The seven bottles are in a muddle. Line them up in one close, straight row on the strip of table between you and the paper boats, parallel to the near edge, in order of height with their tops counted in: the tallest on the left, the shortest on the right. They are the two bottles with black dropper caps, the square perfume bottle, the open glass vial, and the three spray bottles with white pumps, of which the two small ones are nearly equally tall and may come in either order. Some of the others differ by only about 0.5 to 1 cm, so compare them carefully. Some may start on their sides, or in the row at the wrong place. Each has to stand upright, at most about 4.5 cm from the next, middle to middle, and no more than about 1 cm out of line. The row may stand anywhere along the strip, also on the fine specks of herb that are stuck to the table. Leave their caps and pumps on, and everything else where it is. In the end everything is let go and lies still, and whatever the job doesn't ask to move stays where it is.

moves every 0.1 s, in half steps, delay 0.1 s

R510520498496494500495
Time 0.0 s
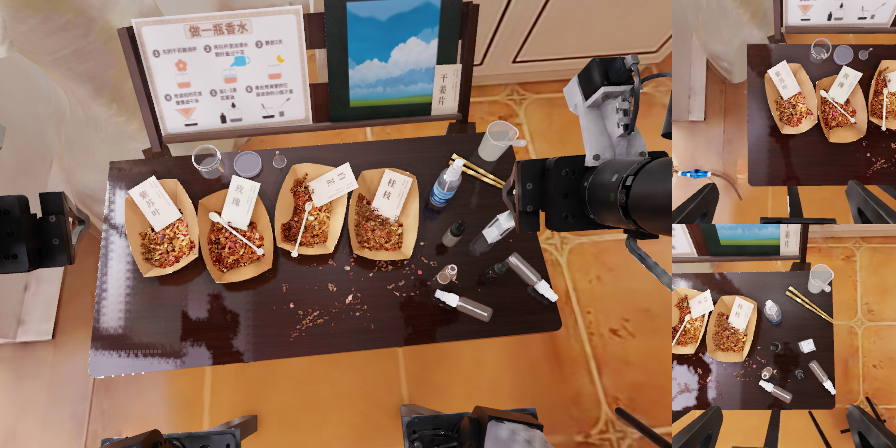C569 R557605298495588548600501509092 L420605288496589545600500509092

R518540497490486500495
R537578488484472505472
R547602484484456509475
R551614480489446518478
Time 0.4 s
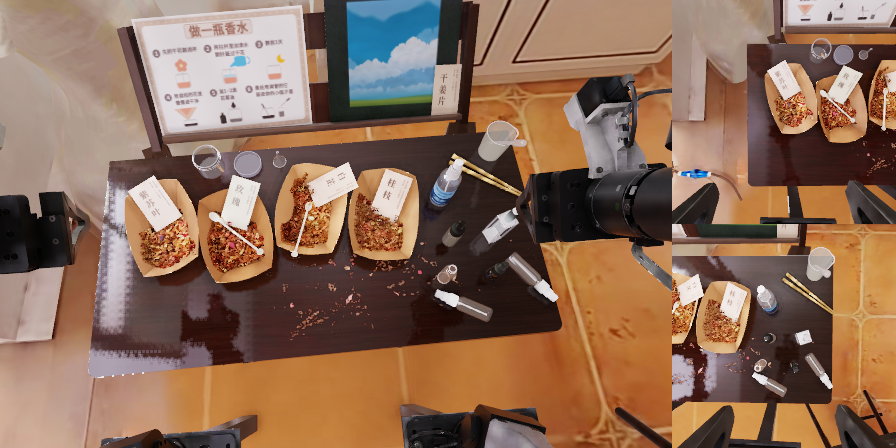C569 R562613296493591541599502512069 L420605288496589545600500509092

R545610480499436524490
R541594484517434527494
R539584486529434529500
R539580490545438528500
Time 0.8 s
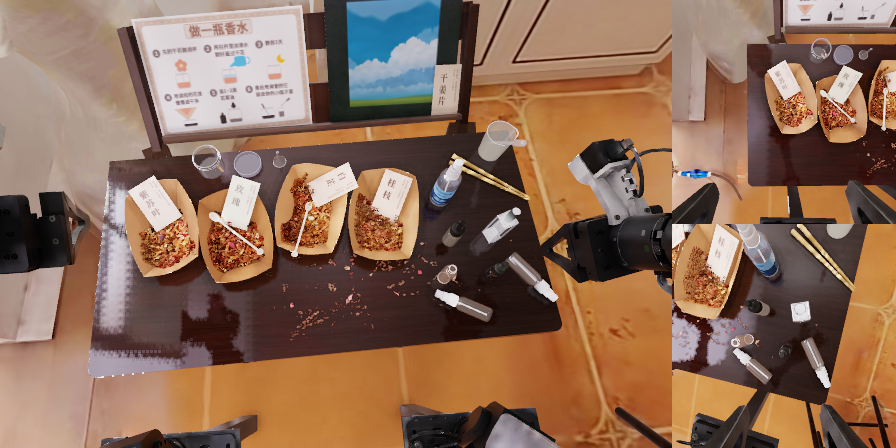C569 R574632290475592530594515531053 L420605288496589545600500509092

R540578492555442529500
R540586494569450523500
R538590498577456518500
R522590505578466510500
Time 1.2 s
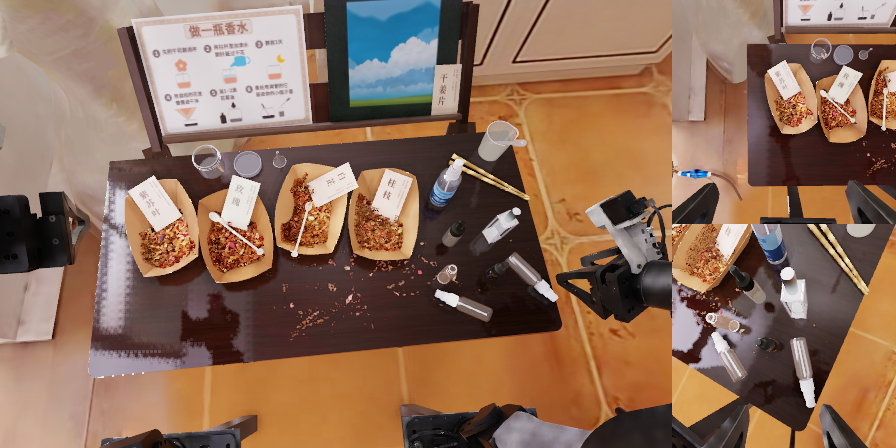C569 R584648285456581540583519552053 L420605288496589545600500509092

R509584516572476503500
R493558528556484499500
R486538533540490498500
R491512530528494499500
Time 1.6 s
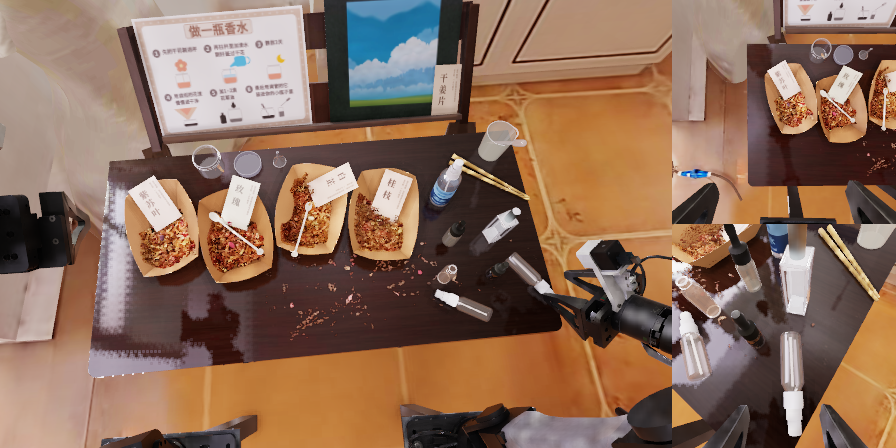C569 R587664285449567554577506564053 L420605288496589545600500509092

R491498522518498503500
R485492515512498509500
R480492509509498512500
R478492505507498514500
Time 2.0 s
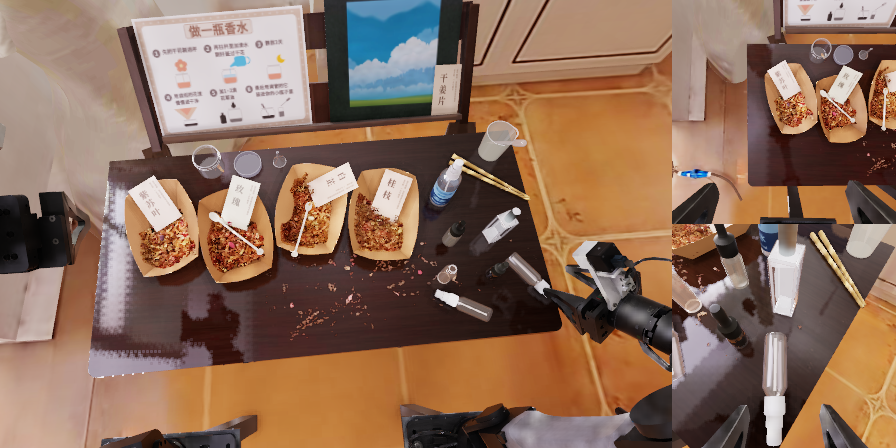C569 R589666288453566558576497565053 L420605288496589545600500509092

R476492505505498514500
R476492503505498514500
R476492503505498514500
R476492503505498514500
R476492503505500514500
R476492503505500514500
R476492503505500514500
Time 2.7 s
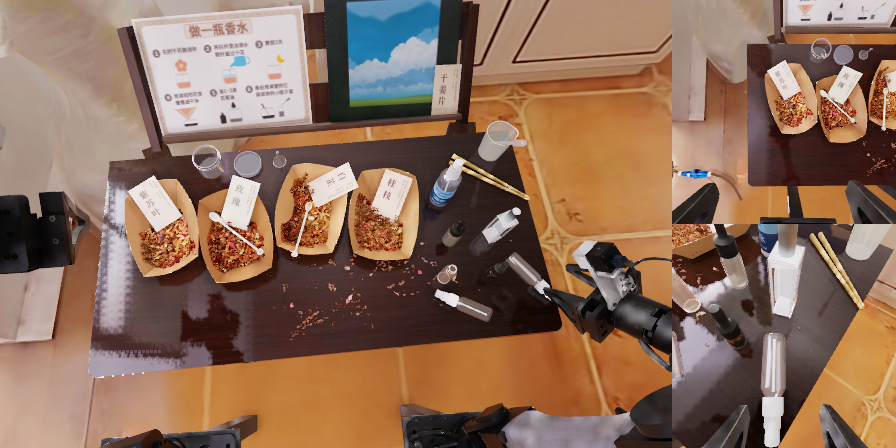C569 R589666288453566559576496565053 L420605288496589545600500509092

R476490503505500516500
R476490503503500516500
R465506512507500518500
R455524520509500520500
R445536526507498522500
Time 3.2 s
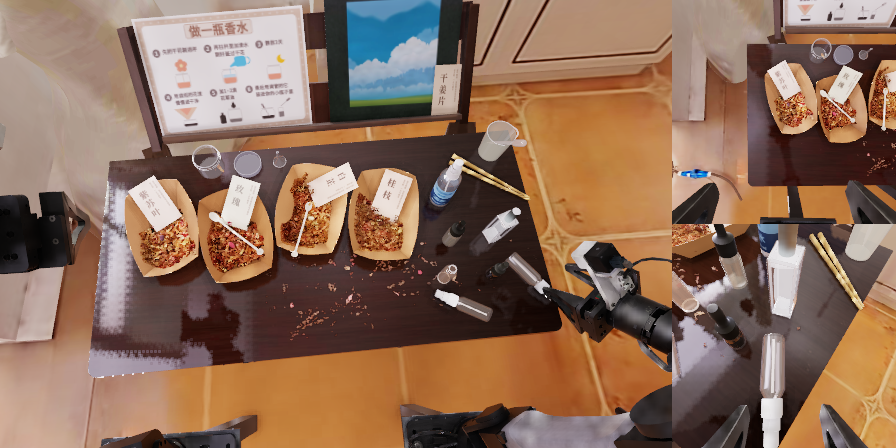C569 R588667288452565559575495566053 L420605288496589545600500509092

R447540528507500524500
R461528526507502518500
R471520521505504516500
R479506515505506514480
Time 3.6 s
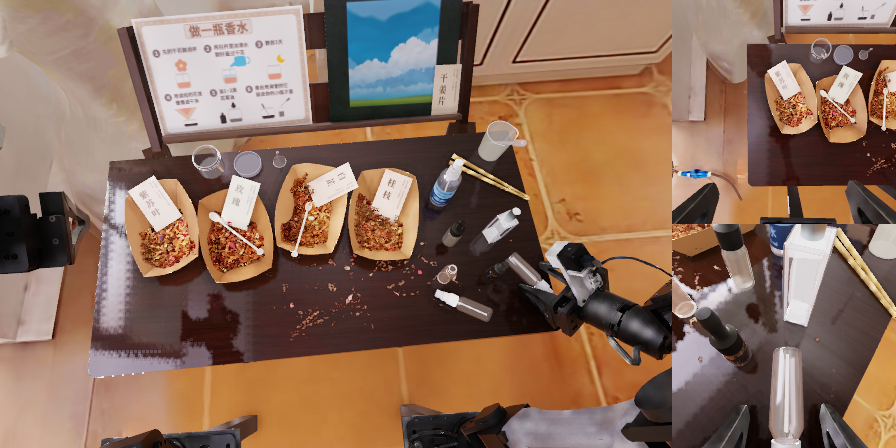C569 R582674291448563559574498567053 L420605288496589545600500509092

R481498511503504516480
R482496505501504516471
R484494501501502514480
R480468495495502516489
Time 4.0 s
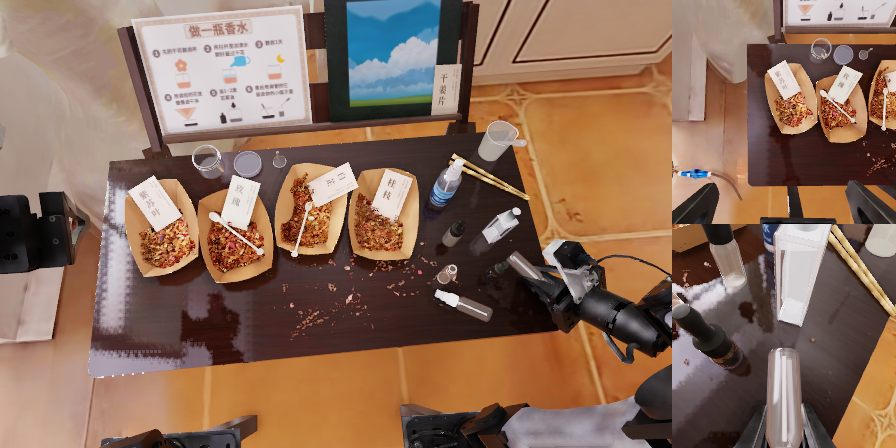C569 R583676292450563560575496566025 L420605288496589545600500509092

R476440489489500518490
R474390491483496511490
R476344495480492503490
R466338492461478484490
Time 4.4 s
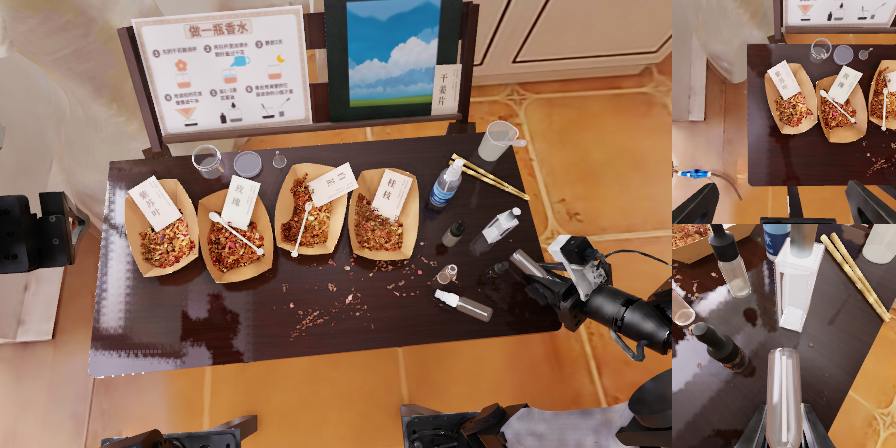C569 R584665294451565558573495568025 L420605288496589545600500509092

R451358480439470471490
R440394461422466456490
R441416443415466442490
R447424436419468426490
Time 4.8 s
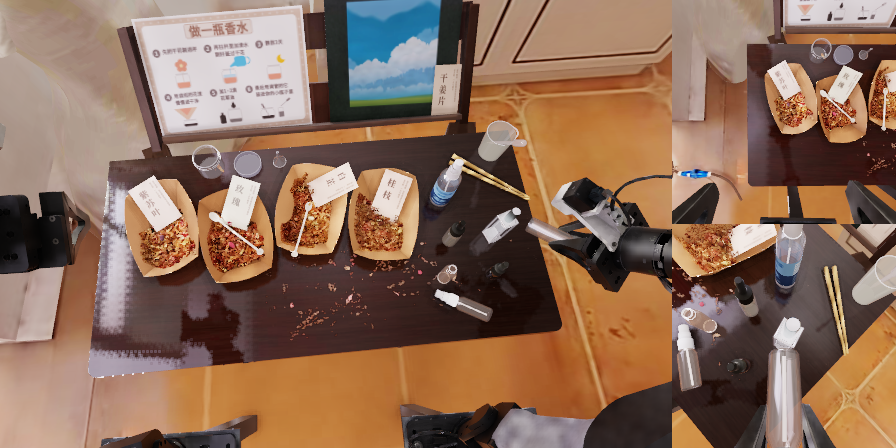C569 R579644299463587532556493583025 L420605288496589545600500509092

R453422436428468413490
R443426443446464405490
R436430451461460400490
R414448460478456405490
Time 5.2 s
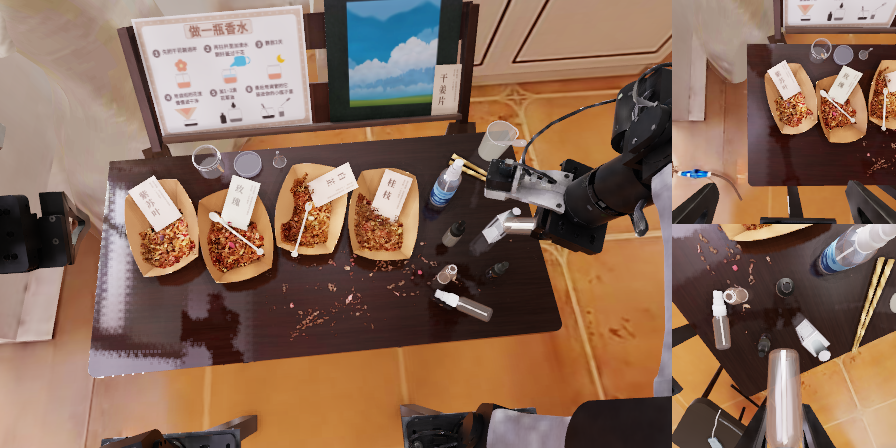C569 R565634298501600505528495596025 L420605288496589545600500509092

R401458473492452410490
R387476477505448424490
R381488481513448437490
R379510474514448449490
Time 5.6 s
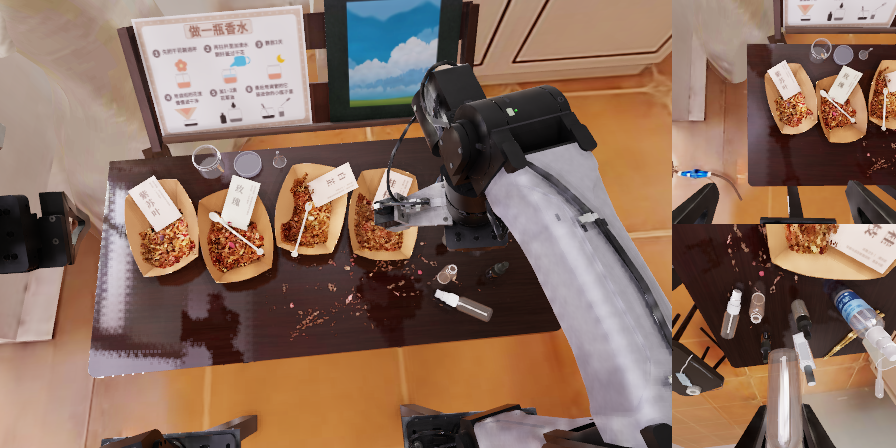C569 R543630298530595512493489599025 L420605288496589545600500509092

R377530468510448454490
R376544460510450462490
R370546460513448471490
R372550446513448477490
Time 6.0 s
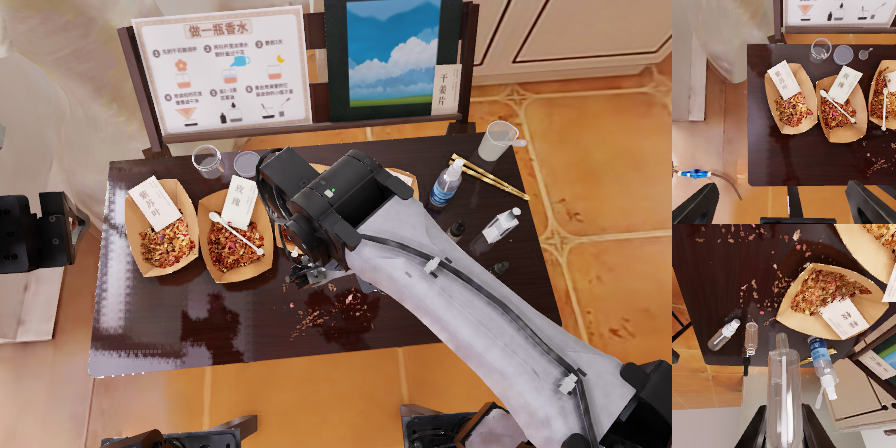C569 R517635292539587529458489590025 L420605288496589545600500509092

R375554438511448478490
R387562429509450480490
R397568423509452482490
R425570433509460484490
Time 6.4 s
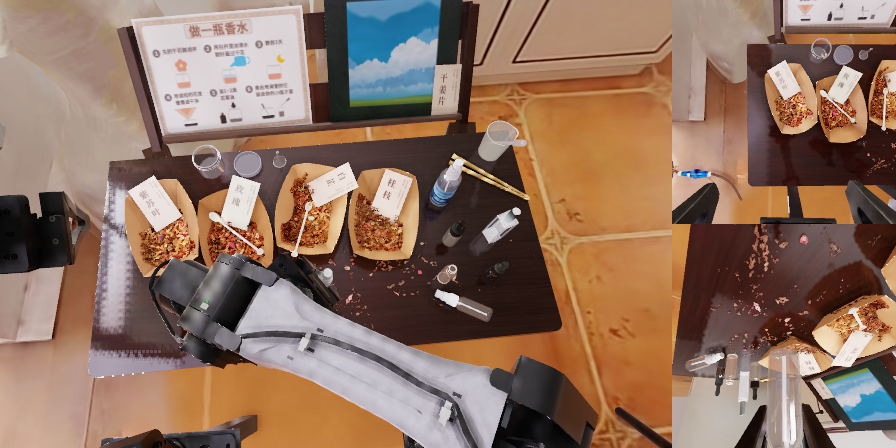C569 R494644280533584543431490571025 L420605288496589545600500509092

R446568447509466488490
R481560481508480490490
R504552504508490490490
R511530517508494490490
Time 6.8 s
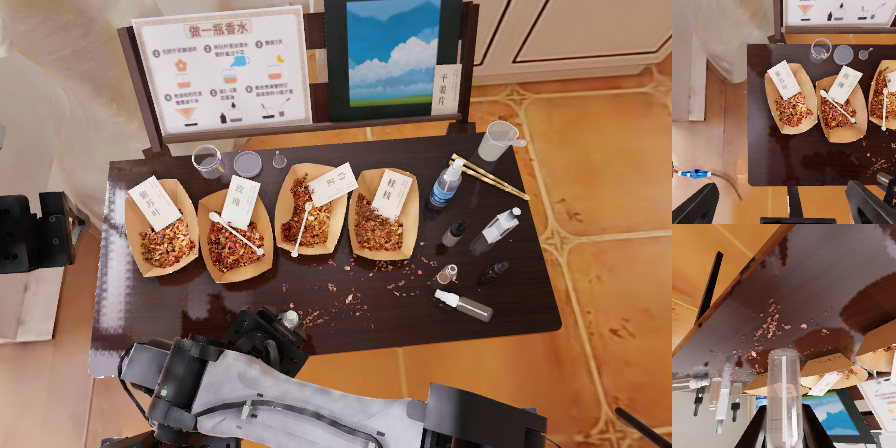C569 R484655270526583550419491558025 L420605288496589545600500509092

R511516515506496490490
R511506515504496490490
R517504513505498488490
R520502511505498486490
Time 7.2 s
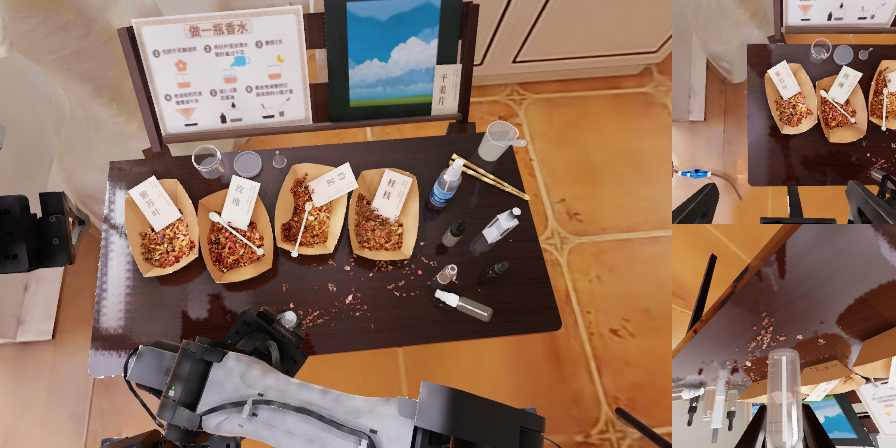C569 R483658271524583551419488557025 L420605288496589545600500509092

R522502509505498484490
R522502509505498484490
R522502509505498484490
R524502509505498484490
R522502509505498484490
R522502507503498486490
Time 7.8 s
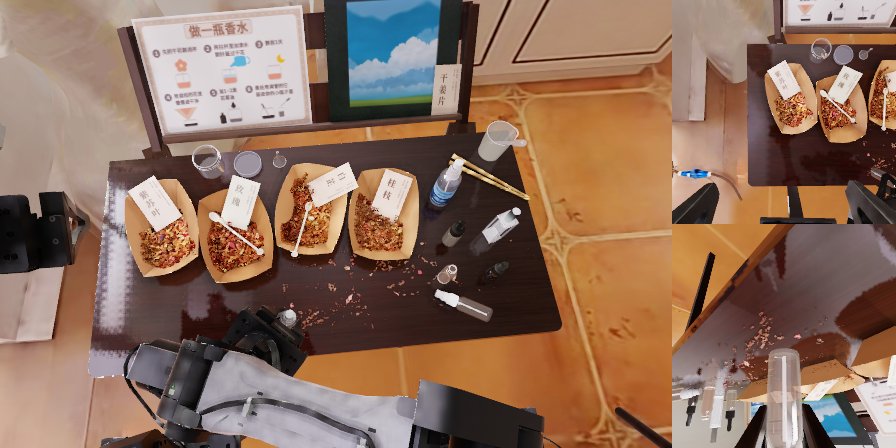C569 R483658272524582552419488557025 L420605288496589545600500509092

R522502505501498486490
R522500505501498488490
R522500505501498488490
R532508511501502484490
R541516518499506480490
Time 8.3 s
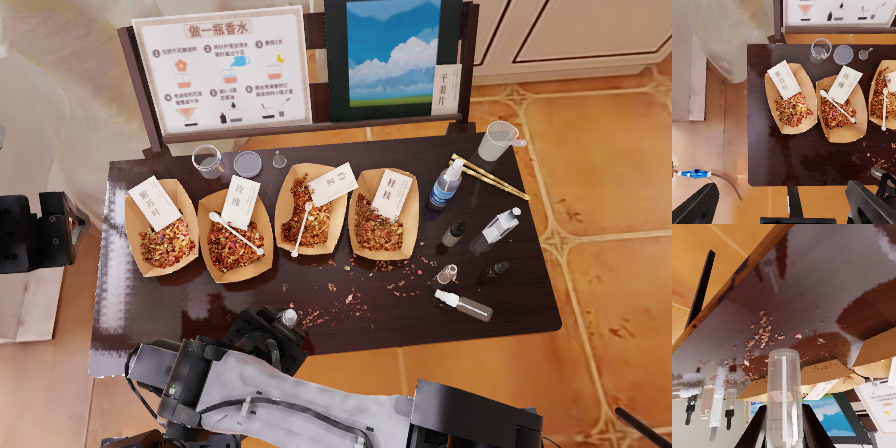C569 R484658272525582552419489557025 L420605288496589545600500509092

R551524522499508478490
R555528523497510476490
R549528518497508476490
R539524516497506478490
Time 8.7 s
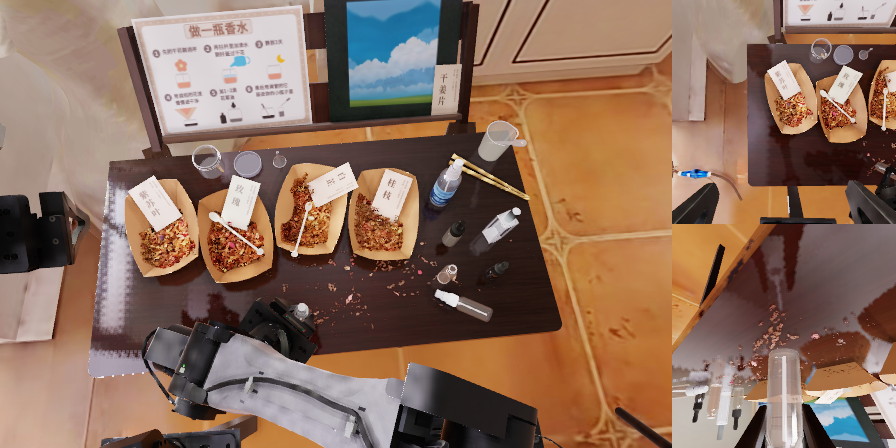C569 R489662275533581549422495562025 L420605288496589545600500509092

R525518513499502482490
R515512513499502486490
R512506509501500488490
R510500508500500490490
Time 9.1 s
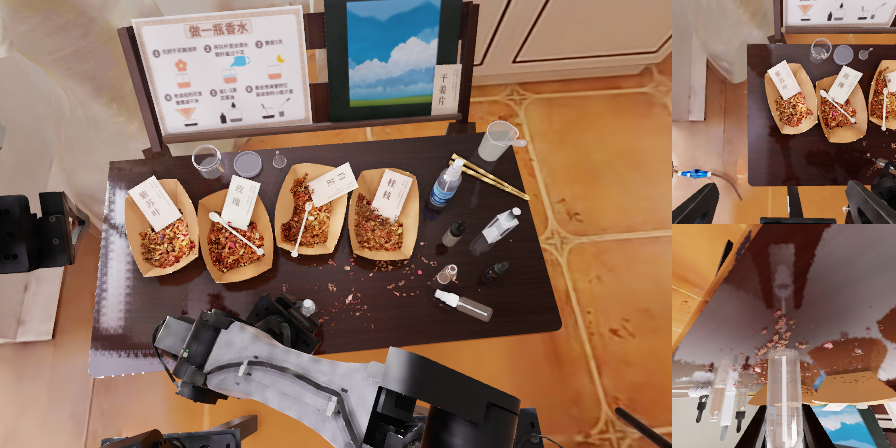C569 R490665276537580547423499563025 L420605288496589545600500509092

R508496506502498492514
R508494504502498492509
R508494504502498492540
R510494502500498492532
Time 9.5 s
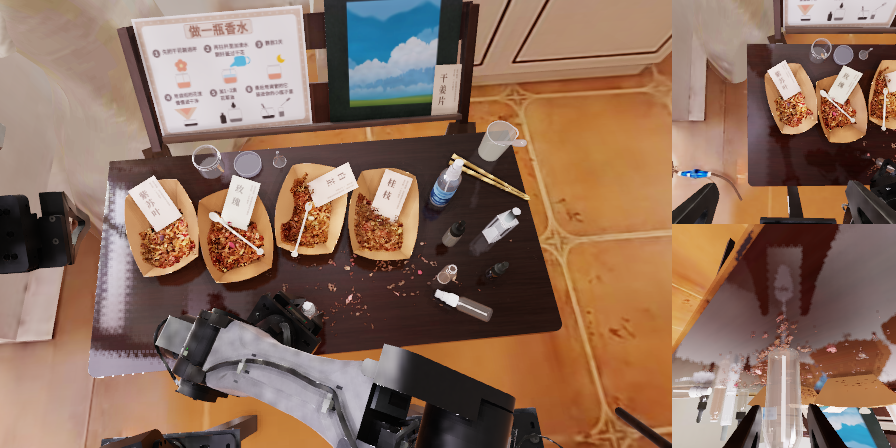C569 R491665276538580547423500564049 L420605288496589545600500509092

R506472490496502494517
R505452476492508498500
R528430493478516497500
R558418511466524496500
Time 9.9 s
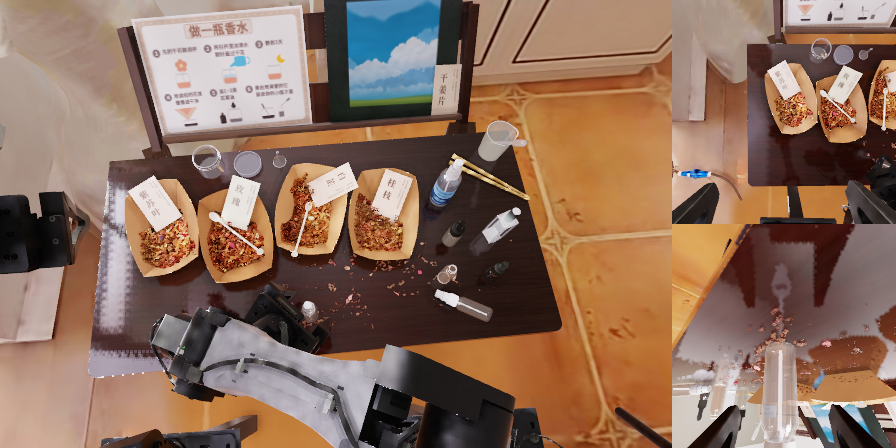C569 R490663276538580546423499564067 L420605288496589545600500509092

R599412533452536506500
R626404546443542515500
R638408548441546529490
R634418542442544541490
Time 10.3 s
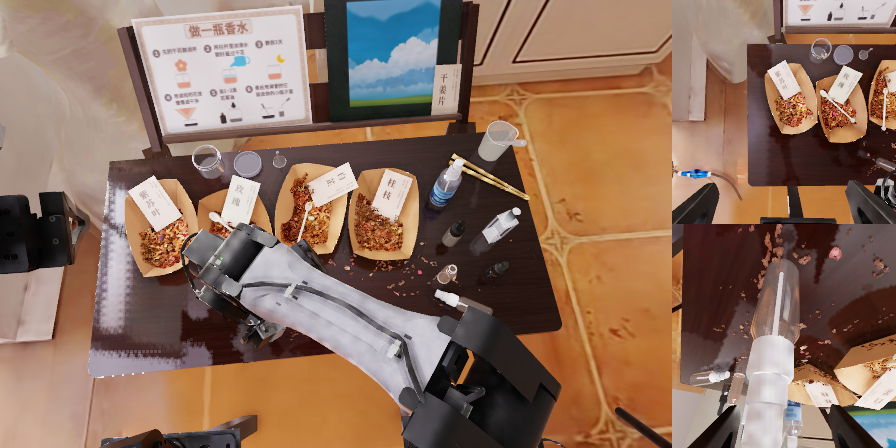C569 R503654287539589522440506580064 L420605288496589545600500509092

R632436536447542554491
R629448532455542562500
R623456530471542569500
R615460533485544571500
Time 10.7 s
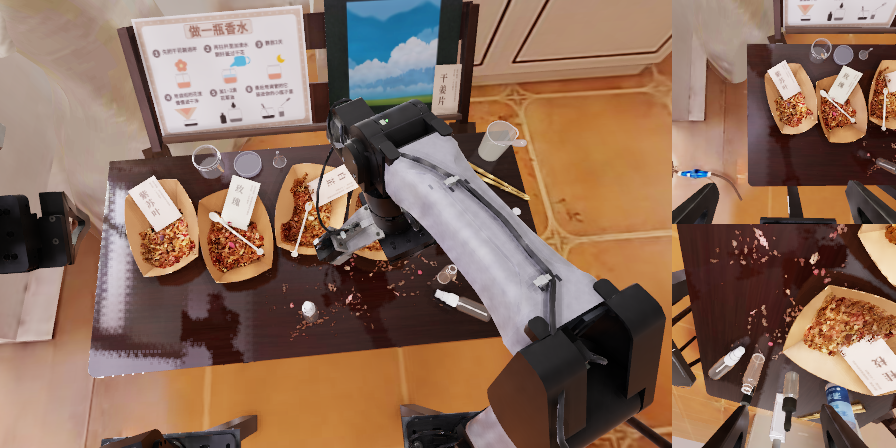C569 R532647301515599492472512595054 L420605288496589545600500509092

R599464529499542568500
R587466530511540565500
R553484524516528551500
R529498525520520541500
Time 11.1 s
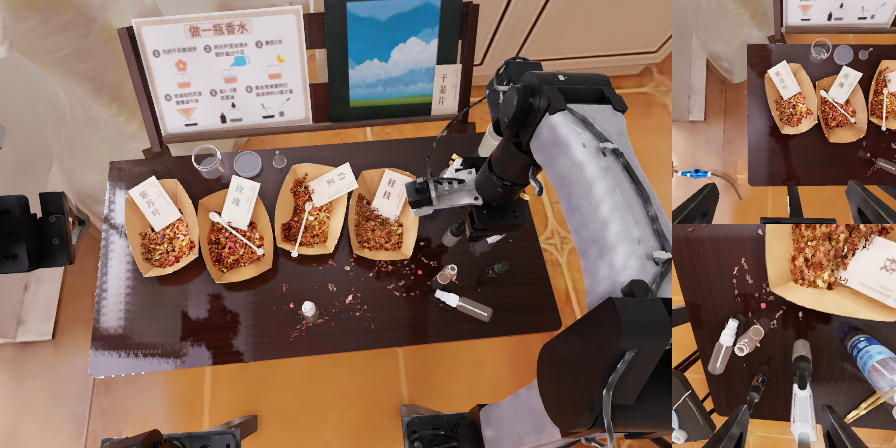C569 R554647306487599492498508600054 L420605288496589545600500509092

R497516516517508531500
R478526505511502523500
R474512503511498517500
R478496505511498515500
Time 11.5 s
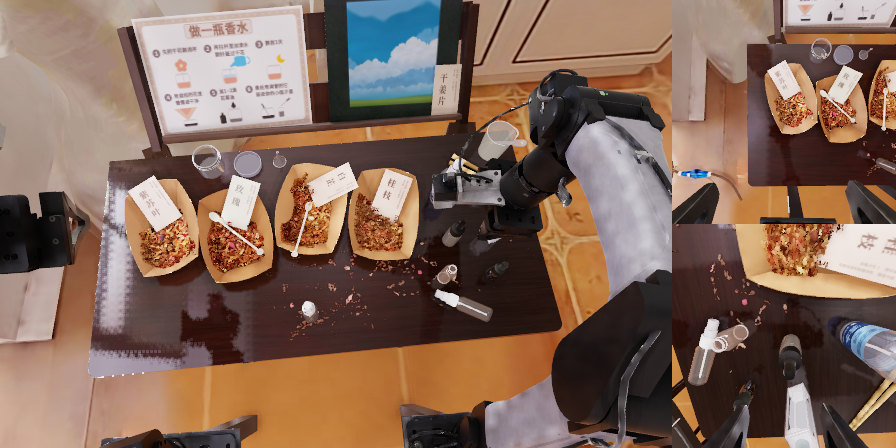C569 R556653307479598496502505600054 L420605288496589545600500509092

R482482505509498512500
R482480501507498512500
R482480497506498510500
R482480495506498510500
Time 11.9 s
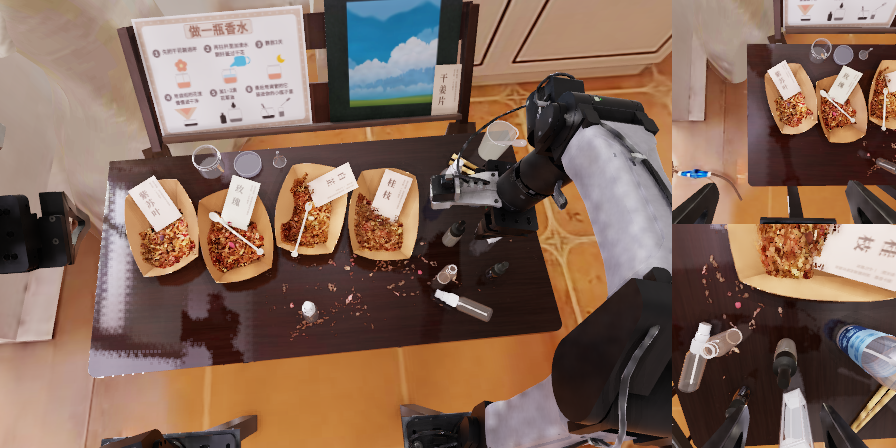C569 R555654308478598498502503600054 L420605288496589545600500509092

R484478495506498510500
R484480495506498510500
R482480495506498510500
R482480495506498510500
R482480493506498510500
R482480493504498510500
R482480493504498510500
R470506495505500514500
R456534496507502516500
R450564494503502518500
R450574500503502518500
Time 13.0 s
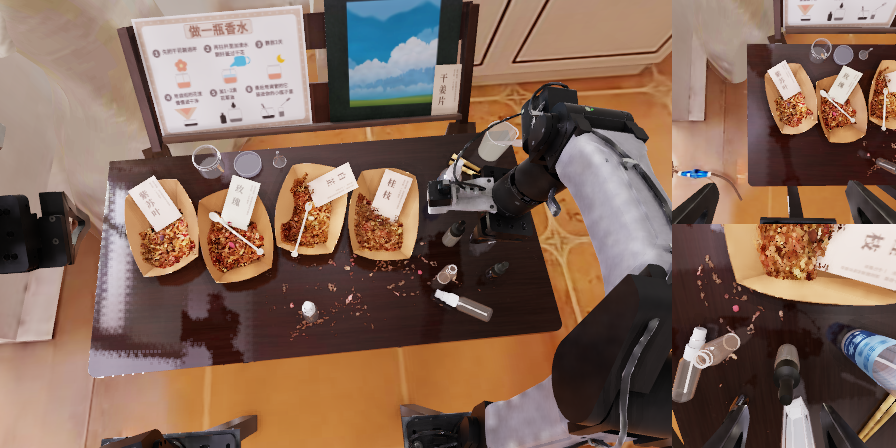C569 R554659307477597497502503600054 L420605288496589545600500509092

R455558510505502516500
R463546510505502514500
R471528511503504512480
R476512505501502512480
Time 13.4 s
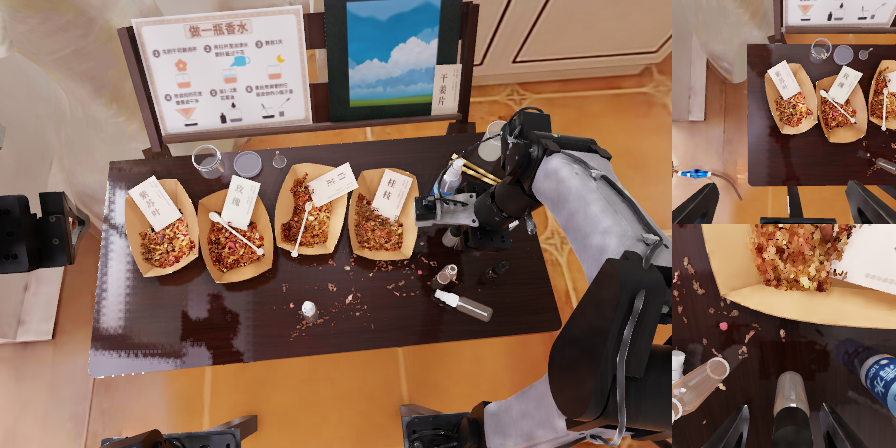C569 R551668307475597499501501600049 L420605288496589545600500509092

R480504503500502510470
R482502499498500508480
R484470489496502506489
R487438479494502502490
